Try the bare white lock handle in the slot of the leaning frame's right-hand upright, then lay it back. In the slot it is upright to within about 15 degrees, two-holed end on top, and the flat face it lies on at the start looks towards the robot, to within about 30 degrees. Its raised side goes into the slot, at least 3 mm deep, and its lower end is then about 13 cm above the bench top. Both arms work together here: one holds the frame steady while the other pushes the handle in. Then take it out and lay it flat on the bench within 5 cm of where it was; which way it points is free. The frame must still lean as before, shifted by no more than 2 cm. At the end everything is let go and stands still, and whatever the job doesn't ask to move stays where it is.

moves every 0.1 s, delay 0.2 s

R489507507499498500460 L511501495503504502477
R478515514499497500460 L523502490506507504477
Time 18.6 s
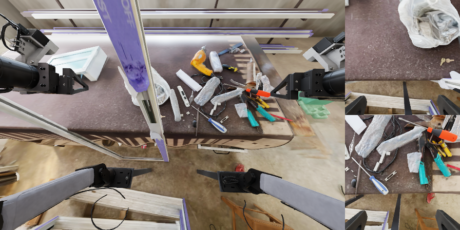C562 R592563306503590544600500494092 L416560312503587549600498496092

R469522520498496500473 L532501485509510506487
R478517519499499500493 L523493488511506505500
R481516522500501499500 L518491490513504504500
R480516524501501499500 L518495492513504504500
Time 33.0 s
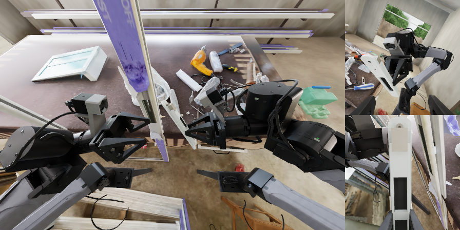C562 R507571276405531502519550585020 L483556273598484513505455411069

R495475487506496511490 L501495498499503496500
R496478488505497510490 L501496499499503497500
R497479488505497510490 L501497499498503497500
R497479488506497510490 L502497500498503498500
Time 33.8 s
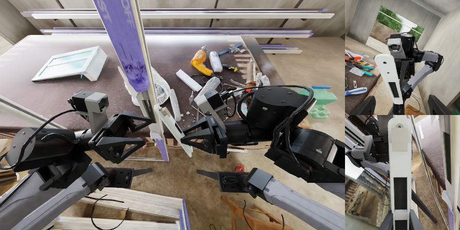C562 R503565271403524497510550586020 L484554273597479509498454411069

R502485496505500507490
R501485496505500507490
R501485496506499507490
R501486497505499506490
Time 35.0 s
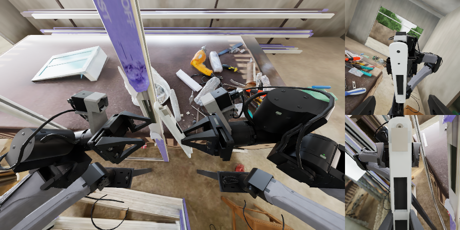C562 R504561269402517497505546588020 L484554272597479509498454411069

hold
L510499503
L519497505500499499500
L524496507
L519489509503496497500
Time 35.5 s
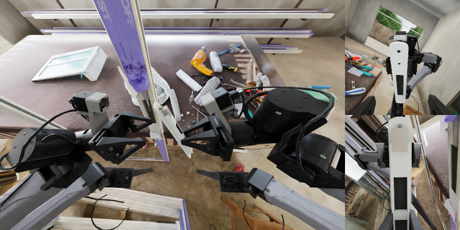C562 R504561269402517497505546588020 L486556272598480507496451413069

L513479508507495495500
L510472506509495494500
L508472504509496494500
L508475504508497494500
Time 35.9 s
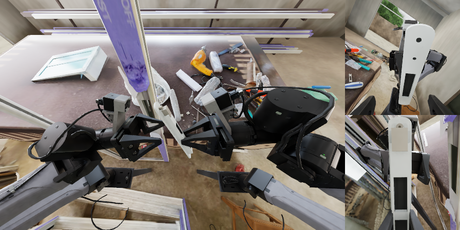C562 R504561269402517497505546588020 L493558274598483508498447415069

L507477504508497495500
L508477503508497495500
L507475502508498495500
L505476501508498495500
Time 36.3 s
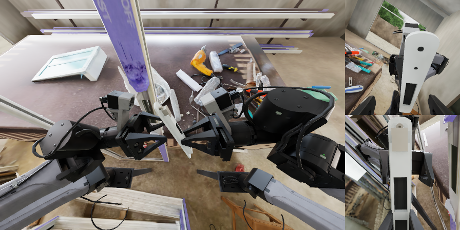C562 R504561269402517497505546588020 L496558275598483510499447415069

L502476501508498494500
L500478500507498494500
L500479500507498495500
L499480500507499495500
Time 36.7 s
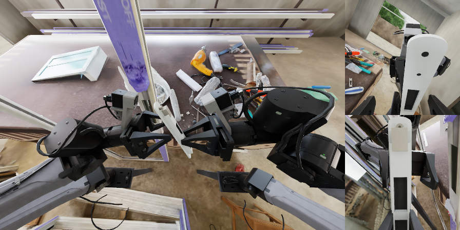C562 R504561269402517497505546588020 L497557275598483510500448415069

L499480500507499495500
L499482500506499496500
L499488500504499497500
L500494500
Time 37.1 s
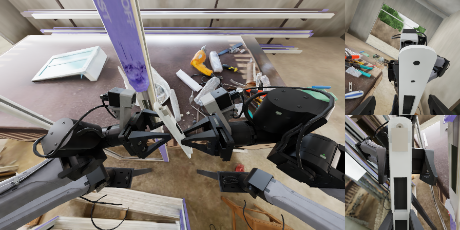C562 R504561269402517497505546588020 L497554275597479510499452412069

hold
hold
hold
hold
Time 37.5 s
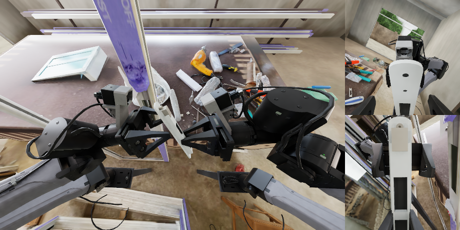C562 R504561269402517497505547588020 L497552275597477510499454411069

L500501500499501501460
L500501500499500501460
L500501500499500501460
L500502501499500501470
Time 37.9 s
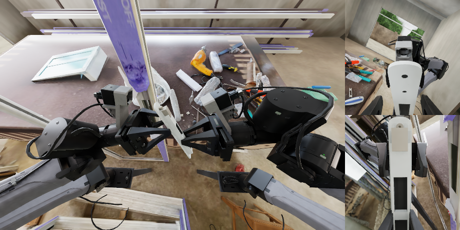C562 R504562269402517497506547588020 L497552275597477510498454411030

L500503501499500501473
L500503501499500501473
L500503501499500501474
L500503500
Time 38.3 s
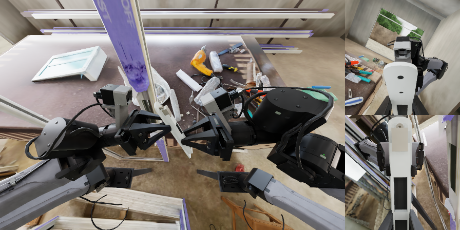C562 R504562269402518497506547588020 L497552275597477510498454411027

L500503500
L500503500
L500503500
L501503500
L500503500
L500503500
L500503500
L501503500
L500502500
L500502500
L500502500
L501502500
L501502500
L500502500
L500502500
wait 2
R500499500501500500540
R500498500501500500540
R500499501501501500535
R499499502501501500507 L499493499503500497490
R499500502 L498490498504500496490
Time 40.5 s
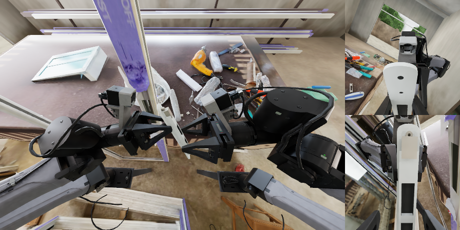C562 R504562269402517496505547588061 L498555276598482511500450413027

R500500503 L498490498504500496490
R500500503 L498490498504500496490
R499500502 L498492498503500496490
R514496504 L498495499502499498490
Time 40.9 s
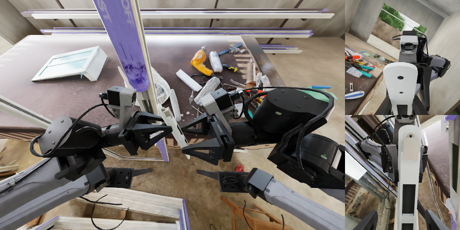C562 R504562269402517496505547588064 L498554275598481511500451413027

R528492508 L498499500501497500490
R532492506 L498502502500497502490
R524488504501497499500 L496505503499491505490
R514488502502494499500 L495510505498486509490
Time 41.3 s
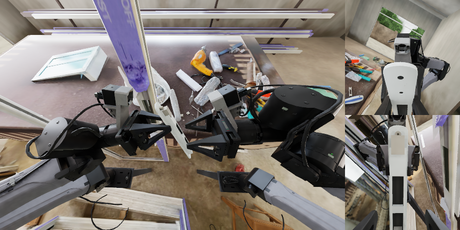C562 R510560273401516502509544589064 L497552275597478511499454411027

R506487509503494499500 L493513507497480512490
R500489515502496499500 L492517512497476515490
R496489518502496498500 L491518516497473517490
R496488520503497498500 L489518518497471518490
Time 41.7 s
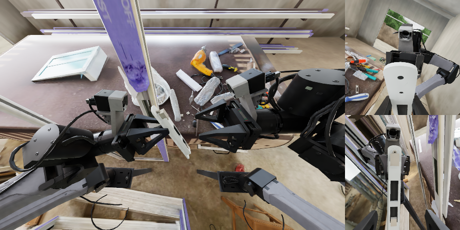C562 R513554277401516501507537593064 L496554274596483522512454412027

R496485521504497499500 L487517519497470519490
R497486521504497499500 L484517519498469519490
R496488521503497499500 L481515520499468519490
R496488521503498499500 L479514520499468518490
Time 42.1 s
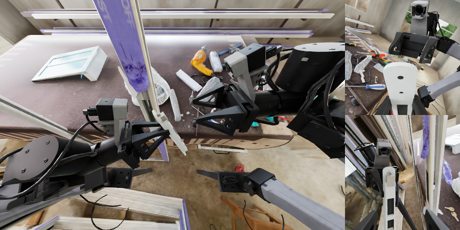C562 R511548285401516501506529595064 L495558275591499542537455419027

R495490519503498499500 L478512521500468518490
R494491518502498499500 L477511521500468517490
R492493517501498499500 L478514522500468518490
R491494516500498498500 L478515522499469518490
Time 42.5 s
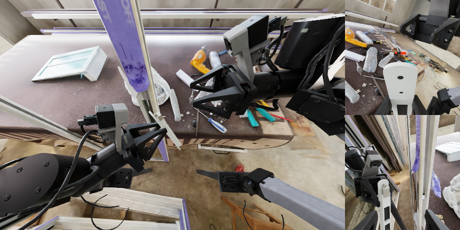C562 R509542292401516502505521598064 L492561278577510563562462431027

R490495515500498498500 L476513521499469517490
R489495515500499498500 L476511519499470515490
R489497515499499498500 L475511517499470515490
R488498515499499498500 L475511516499470515490
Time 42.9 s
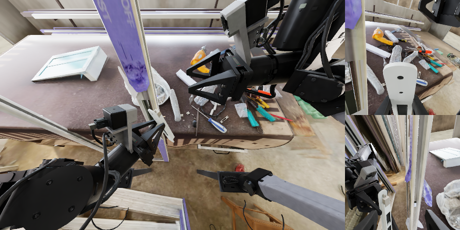C562 R506538298401515502504515599064 L489565283555522580583474450027

R488498516499500498500 L475511515499472515490
R489500514499500497500 L474509512500475514490
R490501513498501497500 L474507510501479513490
R493505509497501497500 L476504507502484510490
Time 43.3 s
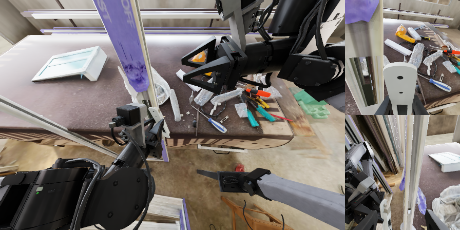C562 R503535302401514501503511599064 L487569287531530590595484472027

R494507508496501497500 L477502506503486510490
R494507509496501497500 L479500507503486510490
R492505510497501497500 L481500507503486511490
R492505511497501497500 L481500507503486511490
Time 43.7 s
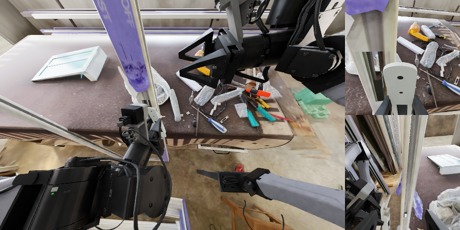C562 R502533304401514501502508600064 L485571288520533592598489483027

R492506510497501497500 L478500507503486512490
R494508508496501497500 L479497507504489511490
R496509506495501496500 L480494506505492509490
R497509505495501496500 L481493504505494508490
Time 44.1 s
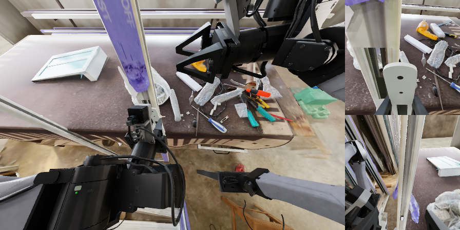C562 R500532306401513501502506600064 L485573289510536593599492492027

R497509504494501497500 L483492504505495508490
R497511504494501497500 L484491504505495508490
R497512504494501497500 L485491504506496508490
R498511504494501497500 L487493504505497508490
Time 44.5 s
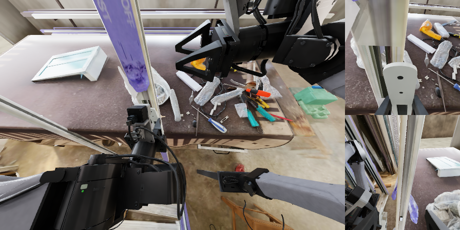C562 R500531306401514502502505600064 L483573289508536593600492494027

R498508503495501497500 L489497503504498508490
R499503501497501499500 L492499501502498507490
L494500500501499506490
R501497499 L497501500500500503490
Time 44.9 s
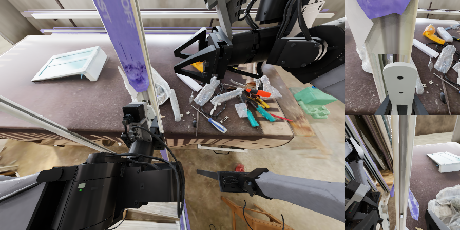C562 R499535308401517502504511599064 L480571290504532595600497497027

R501497499 L498501500
R501497499
R501497499
R501497499
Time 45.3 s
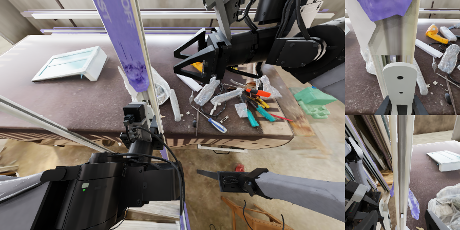C562 R499535308402517502504512599064 L480571290502531595600499498027

R501497499
R501497499
R501497499
R501497499
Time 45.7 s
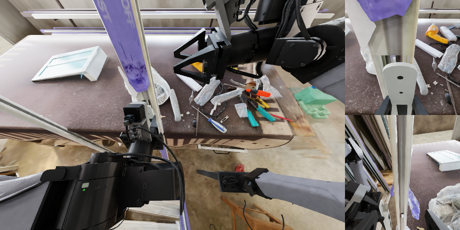C562 R499535308402517502504512599064 L480571290502531595600500497027

R501497499 L500502499
R501498499 L501502499
R501498499 L501502499
L501502499
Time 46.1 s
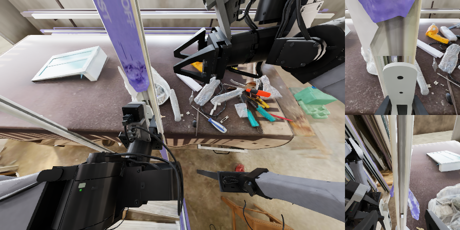C562 R499534308401517502504511599064 L479571290503531595600500497027

L501502499
hold
R500502499
R500502499
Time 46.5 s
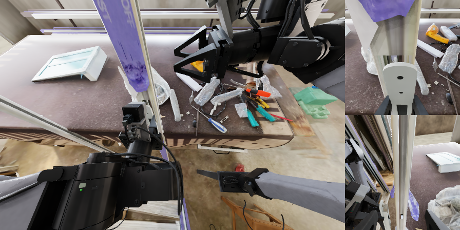C562 R499534307401516502504510599064 L479571290502531595600500497027

R485504500 L499501502
R471506500498500500500 L497501504
R467507502 L496501505
R466511508497502499500 L496499506
R470515515496504498500 L497499505499501500490
R471515516496504498500 L498499505
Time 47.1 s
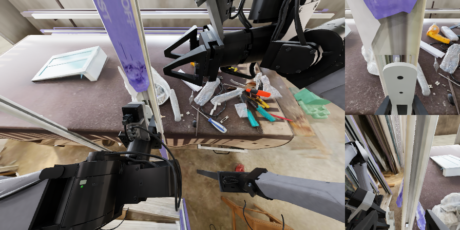C562 R492533304401514498500510600064 L478572291502531595600500498027

R475511514498503498500 L499500504
R479506513499503499500 L500500503
R482503512500503500500 L500500502
R484500511501503500500 L500500502
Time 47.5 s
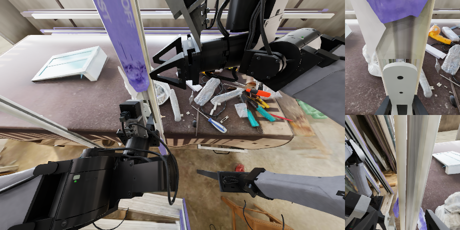C562 R485537305401517499501514599064 L477572292502531595600501498027

R484500510501503500500 L500499502
R484500510 L500499502
R484501510 L500500502
R485501511 L500500502
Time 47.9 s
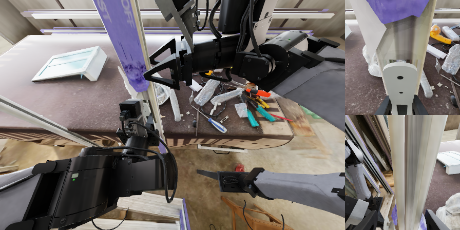C562 R482537305401517499501514599064 L477572293502531595600501498027

R488501511
R490501511
R492500510
R492500509
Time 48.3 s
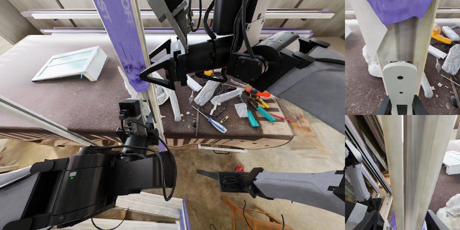C562 R481538306401517499502514599064 L476572293502531595600501497027

R492500509
R492500509
R494501507
R497501505
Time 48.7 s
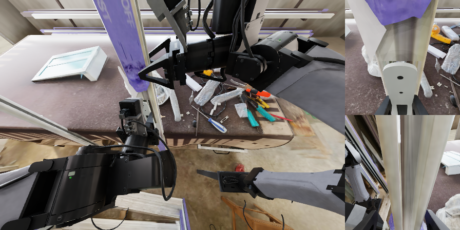C562 R479537307401517500502513599064 L477572293503532595600500497027

R499500502
hold
hold
hold
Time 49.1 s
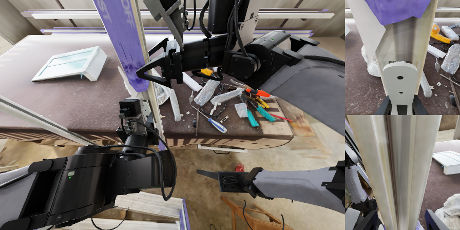C562 R479538308401517501504513599064 L477572293503532595600500497027

hold
R500500500500500500463 L500500503500499501490
R500500500500500500463 L500500506500498501490
R500500500500500500480 L500500507
R500500500500500500495 L502501505
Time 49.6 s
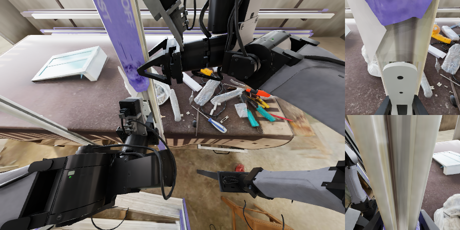C562 R479538308401517501504513599032 L476572294502532595600501498027

R500500500500500500495 L504501502
R500500500500500500495 L504502501
R500500500500500500505 L503502500
L502502500
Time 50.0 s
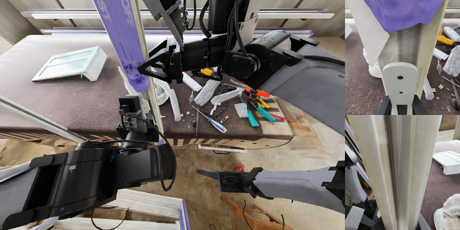C562 R479538308401517501504513599032 L476571295501532595600500499027

L502502500
L502502500
L502502500
L502502500
L502502500
L501502500
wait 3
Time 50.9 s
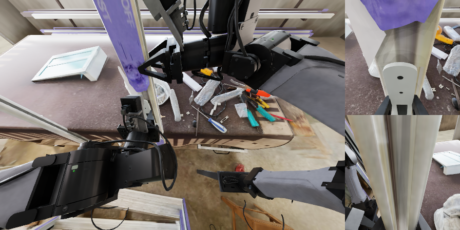C562 R479538308401517501504513599032 L476572295501532595600501499027

L501500502500499500490
L501500504
L501500505
L500499506
L500499506
L500499507
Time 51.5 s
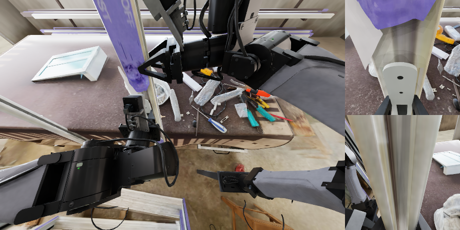C562 R479538308401517501504513599032 L477572297500532595600501499027

L500499507
L500498506
L500498504
L500496502
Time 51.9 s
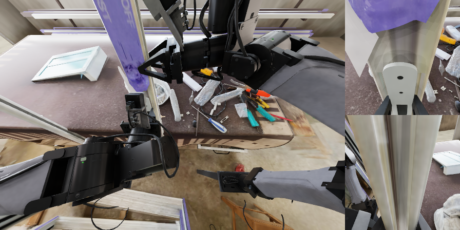C562 R479538308401517501504513599032 L477573299499532595600503500027

L499496501
L499496501
L499496501501500497490
L499496500501500497490
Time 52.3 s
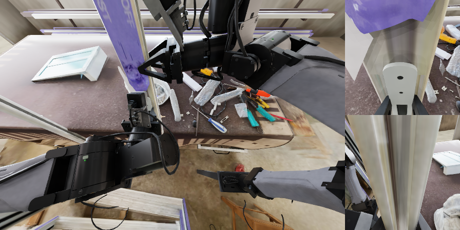C562 R479538308401517501504513599032 L477573299499532595600504499027

L499496500501500497490
L499496500
L498496500
L498497500
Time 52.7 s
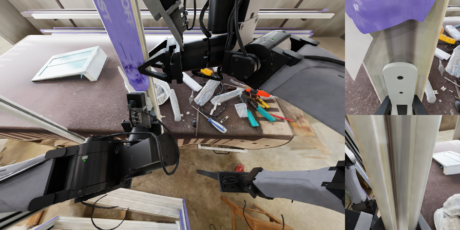C562 R479538308401517501504513599032 L477573299500532595600502499027

L498499500
hold
hold
hold
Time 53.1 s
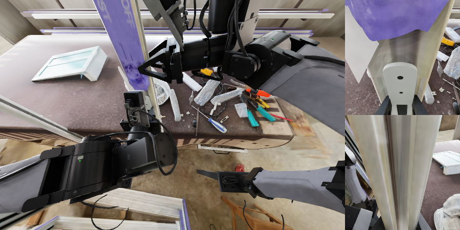C562 R479538308401517501504513599032 L477572299501532595600500499027

L499500496
L499500493
L499499490
L499498488
R500500500500500500540 L499496487
R500500500500500500540 L499493488
